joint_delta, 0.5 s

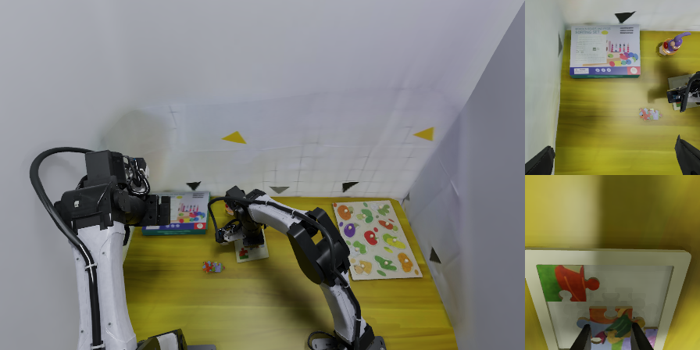R joints 38 126 94 -57 1 -61, 331 26 24, 2 1 -100, 99 17 3, 28. L joints 13 77 99 -84 6 11, 276 273 324, 48 0 -88, 1 -100 0, 92. Camera -77 23 903, 62 -4 -78, -5 -100 2

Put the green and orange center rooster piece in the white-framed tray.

R500502494501501509496
